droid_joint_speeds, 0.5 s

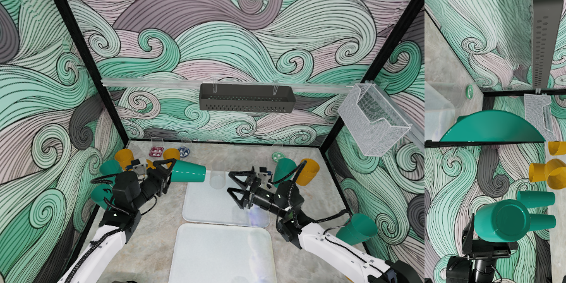R joints 30 81 43 36 -32 90, 322 -13 267, 47 88 -2, -2 -2 -100, 93. L joints -6 64 41 13 25 -76, 368 198 271, 85 -50 -16, 5 -22 97, 81. Camera -46 39 852, 69 3 -72, 5 -100 1

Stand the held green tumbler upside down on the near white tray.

[0.00, 0.00, 0.00, 0.00, 0.00, 0.00, 0.00, -0.24, 0.09, -0.10, 0.34, -0.16, -0.22, 0.56]
